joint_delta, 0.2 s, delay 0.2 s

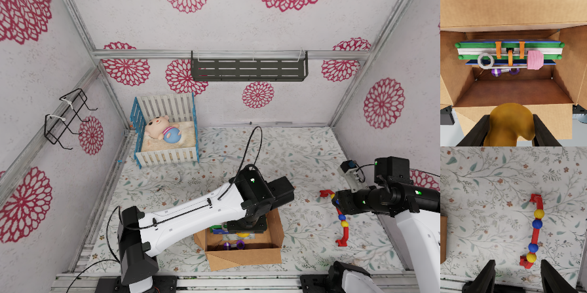R joints -15 59 60 -69 -8 -23, 216 -335 196, 42 5 -91, 17 -98 3, 52. L joints -67 106 105 -89 -2 -67, 137 -10 194, 5 1 -100, 0 -100 -1, 44. Camera -57 52 803, 64 1 -77, -1 -100 -1

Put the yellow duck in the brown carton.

R404540458557492500501 L473560548515481447456
